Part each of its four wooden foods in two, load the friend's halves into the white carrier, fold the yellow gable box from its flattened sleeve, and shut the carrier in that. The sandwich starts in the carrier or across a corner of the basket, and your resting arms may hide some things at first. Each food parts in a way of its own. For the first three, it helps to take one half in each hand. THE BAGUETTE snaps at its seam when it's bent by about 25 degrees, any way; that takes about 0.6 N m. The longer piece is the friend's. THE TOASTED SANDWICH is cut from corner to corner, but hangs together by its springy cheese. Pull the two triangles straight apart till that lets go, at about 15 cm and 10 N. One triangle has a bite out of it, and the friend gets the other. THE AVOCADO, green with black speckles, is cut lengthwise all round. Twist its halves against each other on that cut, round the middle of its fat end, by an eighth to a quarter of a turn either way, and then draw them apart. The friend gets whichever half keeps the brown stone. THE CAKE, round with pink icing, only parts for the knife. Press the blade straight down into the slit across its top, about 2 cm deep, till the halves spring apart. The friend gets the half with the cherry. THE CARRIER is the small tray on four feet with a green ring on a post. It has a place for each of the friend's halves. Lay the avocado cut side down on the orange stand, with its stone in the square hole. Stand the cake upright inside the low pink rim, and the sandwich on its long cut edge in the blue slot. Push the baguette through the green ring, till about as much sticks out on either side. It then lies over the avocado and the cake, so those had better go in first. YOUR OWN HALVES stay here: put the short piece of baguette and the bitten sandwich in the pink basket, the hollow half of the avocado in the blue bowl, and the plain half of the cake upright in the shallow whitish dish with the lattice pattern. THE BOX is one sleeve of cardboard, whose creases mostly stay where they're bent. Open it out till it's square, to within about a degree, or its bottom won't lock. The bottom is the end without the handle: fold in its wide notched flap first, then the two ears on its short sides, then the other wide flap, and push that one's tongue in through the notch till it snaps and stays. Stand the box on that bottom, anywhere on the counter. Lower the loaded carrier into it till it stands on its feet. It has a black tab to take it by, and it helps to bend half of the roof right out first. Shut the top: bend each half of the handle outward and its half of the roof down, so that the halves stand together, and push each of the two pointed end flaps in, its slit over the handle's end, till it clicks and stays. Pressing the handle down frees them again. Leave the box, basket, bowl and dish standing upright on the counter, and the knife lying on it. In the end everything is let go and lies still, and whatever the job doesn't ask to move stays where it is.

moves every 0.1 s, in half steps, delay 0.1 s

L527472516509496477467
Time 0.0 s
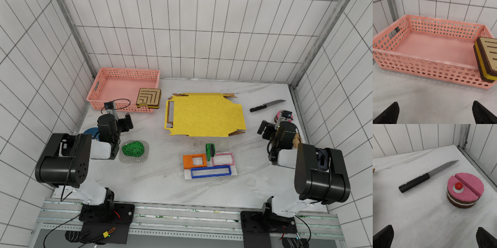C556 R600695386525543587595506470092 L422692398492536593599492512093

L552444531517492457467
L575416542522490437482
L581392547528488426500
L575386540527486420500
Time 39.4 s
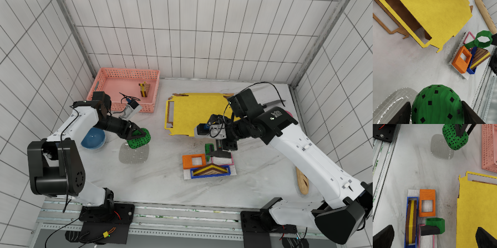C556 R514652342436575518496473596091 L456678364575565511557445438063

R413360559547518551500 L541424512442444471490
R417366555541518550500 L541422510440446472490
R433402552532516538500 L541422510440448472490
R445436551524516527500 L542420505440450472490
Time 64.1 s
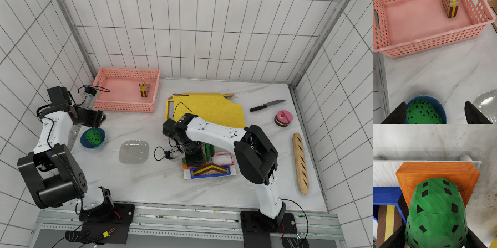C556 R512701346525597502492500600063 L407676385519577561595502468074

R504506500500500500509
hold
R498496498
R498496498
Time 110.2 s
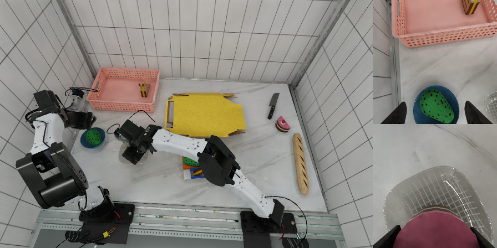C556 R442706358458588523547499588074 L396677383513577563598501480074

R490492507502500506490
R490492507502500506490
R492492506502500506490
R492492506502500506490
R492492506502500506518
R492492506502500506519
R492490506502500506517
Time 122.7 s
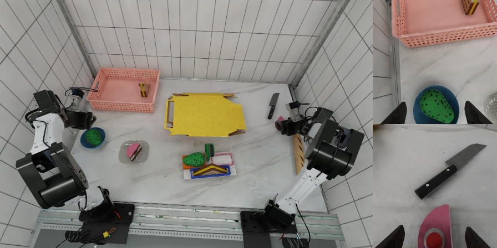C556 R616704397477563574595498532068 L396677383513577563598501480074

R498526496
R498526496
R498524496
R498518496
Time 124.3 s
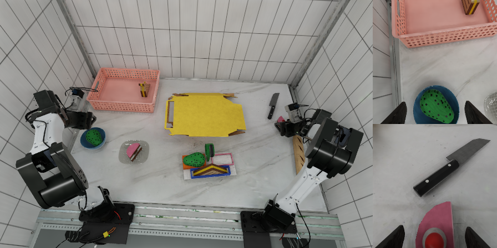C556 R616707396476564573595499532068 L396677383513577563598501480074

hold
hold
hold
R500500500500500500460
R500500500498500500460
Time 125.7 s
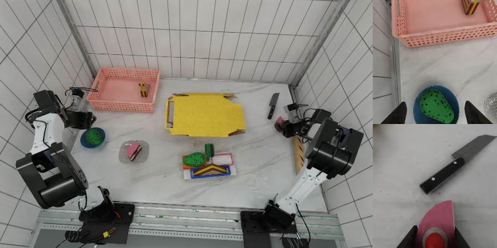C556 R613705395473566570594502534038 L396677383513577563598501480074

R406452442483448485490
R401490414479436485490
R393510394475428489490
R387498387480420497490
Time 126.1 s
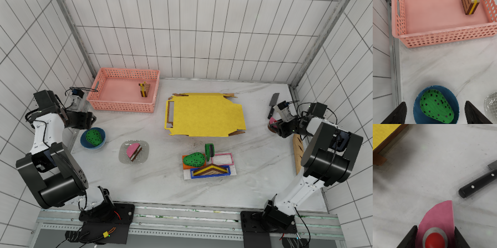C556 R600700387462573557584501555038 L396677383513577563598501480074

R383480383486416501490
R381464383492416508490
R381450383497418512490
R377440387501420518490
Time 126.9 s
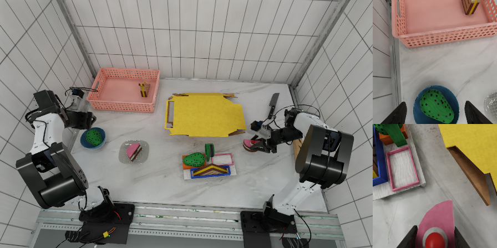C556 R566696360432573509519506598038 L396677383513577563598501480074

R352466445511454521490
R379496455509470517490
R408522470507484514490
R445530479503498510490
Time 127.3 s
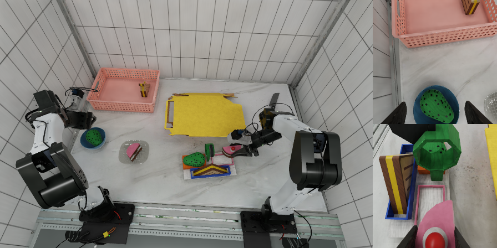C556 R544695351426567492491501600038 L396677383513577563598501480074

R465526492502504508490
R480506501502506506490
R486494501500504506490
R488492499
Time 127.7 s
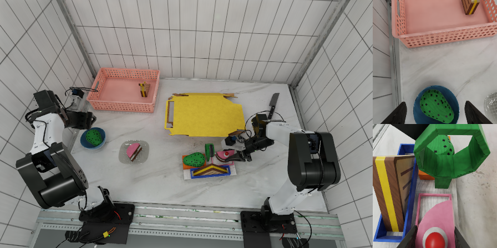C556 R540700350425566494491499600038 L396677383513577563598501480074

R492492494
R492492492
R492492492
R492492492
R492492492
R492492492
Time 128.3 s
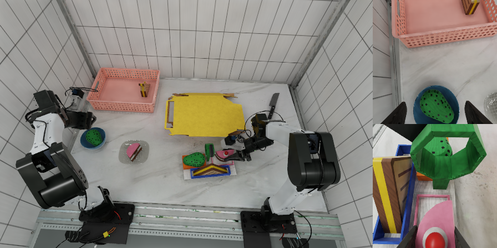C556 R539700350425565494491499600038 L396677383513577563598501480074

R494492492
R496492492
R498492494
R500492494
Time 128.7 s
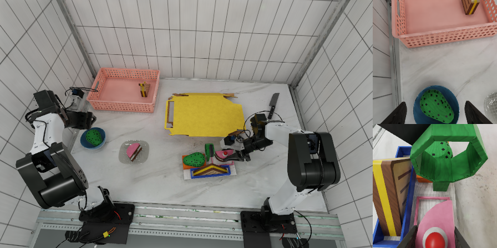C556 R539700350424565494491499600038 L396677383513577563598501480074

R500492494
R500492494
R500492494
R500492494
R500492494
R500494494
R500496494
R500500496
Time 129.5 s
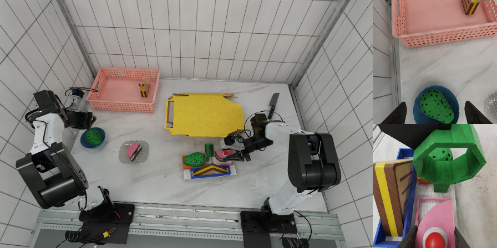C556 R538699350424565494491499600038 L396677383513577563598501480074

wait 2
R498504496
R496506494
R494508494500498500490
R492508496
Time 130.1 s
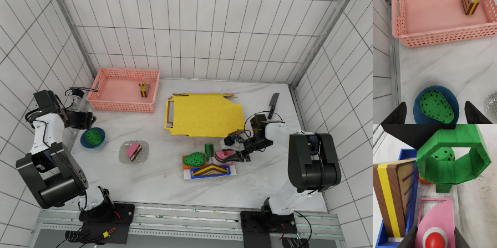C556 R538700348424564493491500600038 L396677383513577563598501480074

R492506502
R496504504
R498502506
R498502506
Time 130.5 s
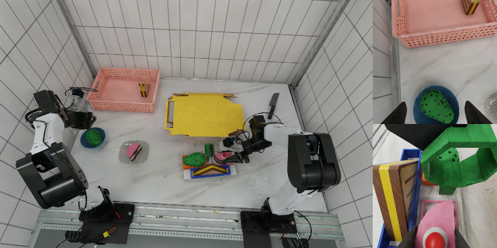C556 R537701348424564492490501600038 L396677383513577563598501480074

R498502506
R498502506
R498502504
R498500504
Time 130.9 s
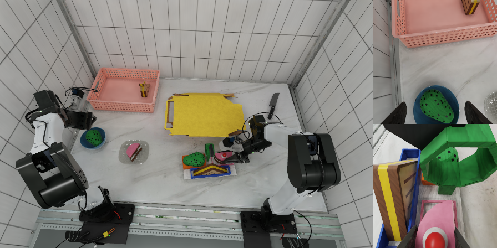C556 R537701348424564493491500600038 L396677383513577563598501480074

R498502504
R498500504
R498500504
R498500504
R498500504
R498500504
R500500504
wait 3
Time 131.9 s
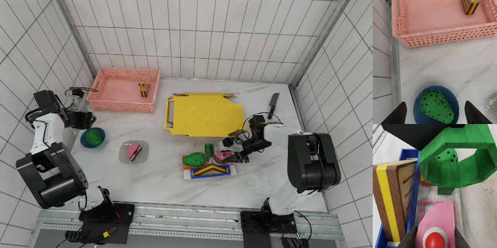C556 R537701348424564493491500600038 L396677383513577563598501480074

R500508504
R500512504
R500514504
R500518502
R500522500
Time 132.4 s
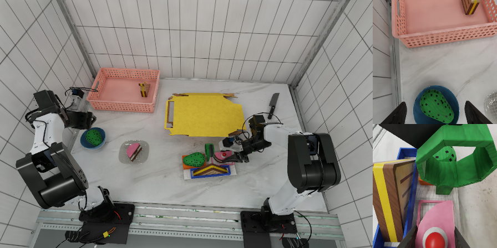C556 R537701349424564494491498600038 L396677383513577563598501480074

R500524498
R500522498494500498490
R500518498494500498490
R500516498494500498490
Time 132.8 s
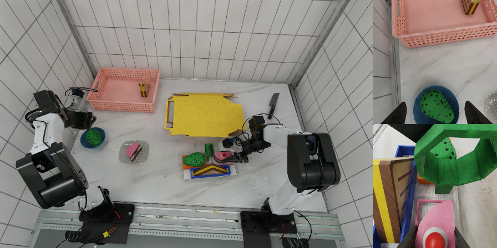C556 R537702349424564495491497600038 L396677383513577563598501480074

R500516498494500498490
R500516498494500498490
R502516498
R502516498494500498490
R502514498
R504516498
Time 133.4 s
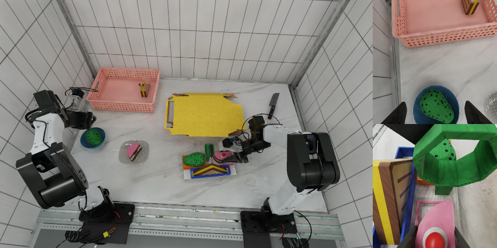C556 R537702349423564495491497600038 L396677383513577563598501480074

R504514498
R504514498
R504514498
R504516498
R504514498
R504514498
R504514498
R504514498
R504514498496500496515
R504514498496500496515
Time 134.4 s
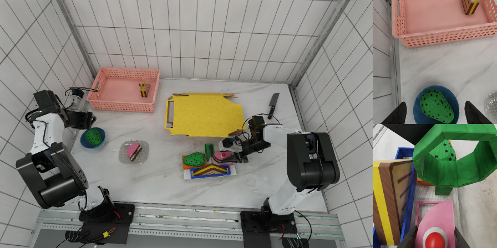C556 R537702349423563494491498600038 L396677383513577563598501480074

R504514498496500496514
R504512500
R504510500
R504508500
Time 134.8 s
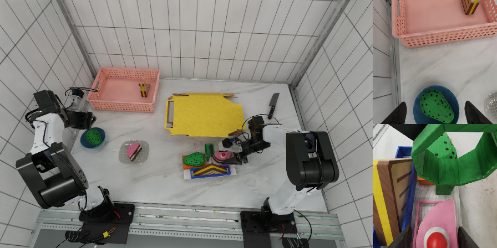C556 R537703349423563494491499600051 L396677383513577563598501480074

R516486501
R530464502
R561442510493510488500
R585426521491518483500
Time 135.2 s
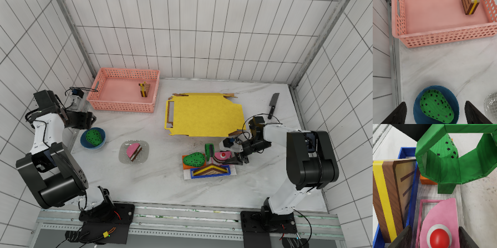C556 R538701349423563493492501600051 L396677383513577563598501480074

R604444522480534471500
R609468515470544464500
R611494505460552460500
R615504505455558459500
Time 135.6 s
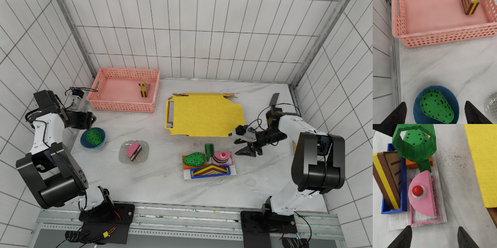C556 R553694355429571502511508599051 L396677383513577563598501480074

R619504507457564459524
R621504507460568460524
R622502501460570460513
R624500496462572460500
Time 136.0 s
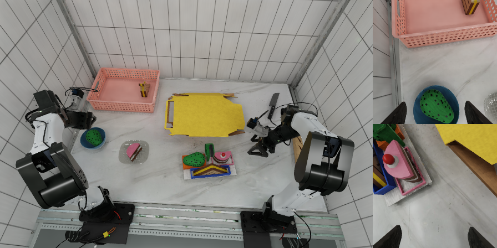C556 R570695357444582508543521588074 L396677383513577563598501480074

R626496490464572462500
R627496486464574462500
R627492478466576464500
R627490474468576464500
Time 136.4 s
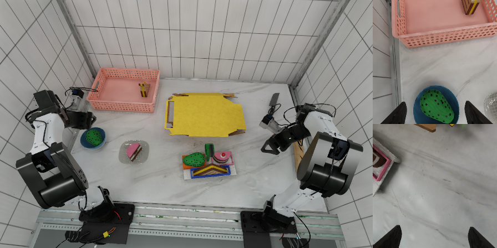C556 R587695357461592511575524562074 L396677383513577563598501480074

R626488466468576466500
R626486462470576464500
R626482456470578464500
R623482450472578466500
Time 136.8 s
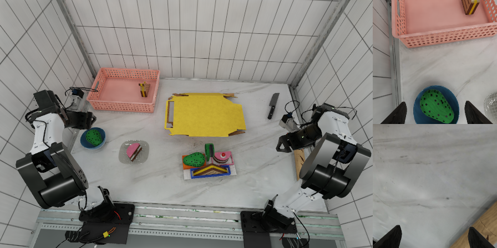C556 R605693354479597510595518526074 L396677383513577563598501480074

R611492449474572468500
R601502452476566469500
R570520466483544477500
R547530481489526483500
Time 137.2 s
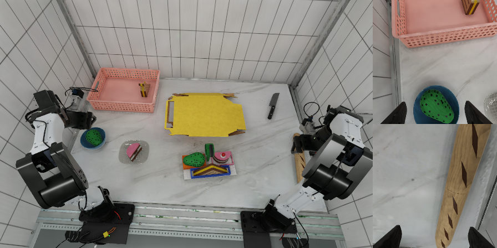C556 R619693347494600504599507491074 L396677383513577563598501480074

R531524490493514486500
R522516493495508490500
R522508495495504490500
R520504495498502492500
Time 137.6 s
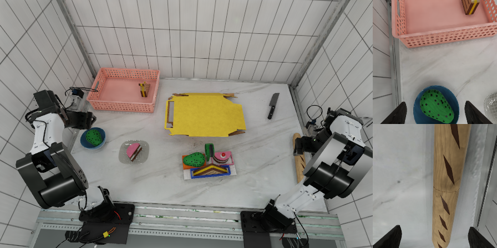C556 R621695346497600502598503483074 L396677383513577563598501480074

R518504493496502492500
R515504491496502492500
R515504491496502492500
R515504491496502492500
R516502493496502492500
R516502493496502492500
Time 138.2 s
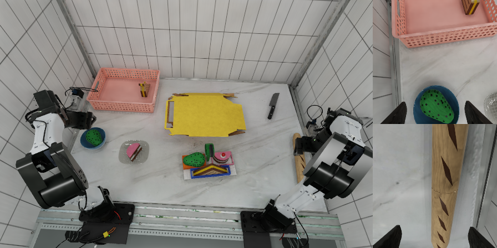C556 R622696346498600502598502483074 L396677383513577563598501480074

R514502493496502494500
R512502493
R512502493
R510502495
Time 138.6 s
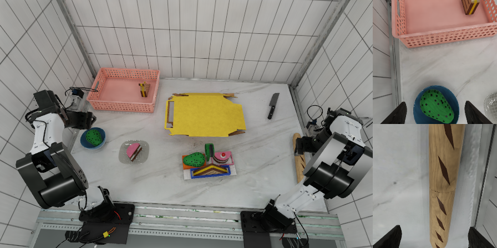C556 R622696346499600501598501482074 L396677383513577563598501480074

R510502495
R510502495
R510502495
R510502495
R510502495
R508502498
R506500498
